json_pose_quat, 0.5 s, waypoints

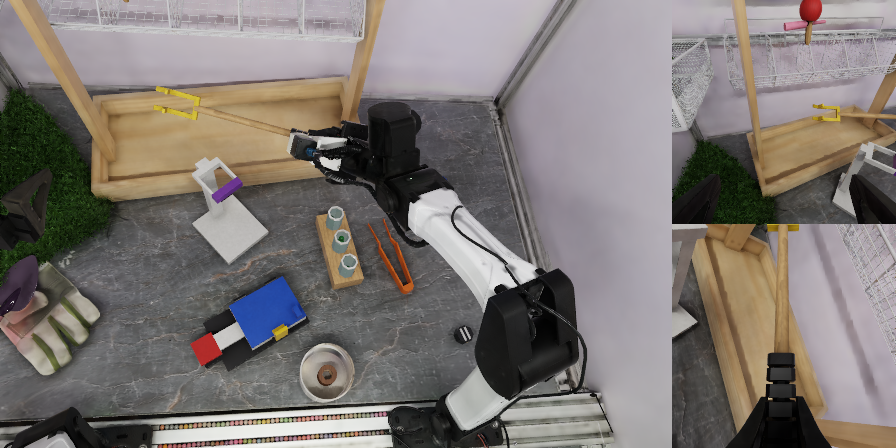R 472 -71 218, 63 64 -44, 70 -23 68, 20. L 326 333 345, 95 -25 -18, -25 -97 -1, 90. Camera 5 -6 865, 42 -13 -90, -6 -99 11
{"right": {"position": [0.472, -0.071, 0.218], "rotation": [0.017, 0.577, 0.621, 0.530], "gripper": 0.020}, "left": {"position": [0.326, 0.333, 0.345], "rotation": [0.080, 0.761, -0.100, 0.637], "gripper": 0.090}}

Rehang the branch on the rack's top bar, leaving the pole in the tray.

{"right": {"position": [0.631, -0.026, 0.107], "rotation": [0.014, 0.523, 0.685, 0.507], "gripper": 0.000}, "left": {"position": [0.326, 0.333, 0.346], "rotation": [0.079, 0.759, -0.100, 0.638]}}
